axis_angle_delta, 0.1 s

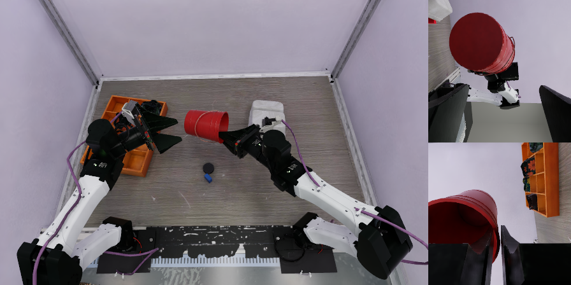R 272 -36 260, 73 66 -16, -14 -8 -99, 7. L 254 101 327, 52 -86 -2, 2 -1 100, 90. Camera -141 -35 952, 49 3 -87, -1 -100 -4

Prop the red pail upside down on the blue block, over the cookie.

right position: -0.2 0.0 2.8; rotation: 0.77 -0.64 0.00 7.0; gripper: 0.0
left position: 0.4 -0.3 0.4; rotation: -0.25 -0.93 0.26 2.0; gripper: 9.0
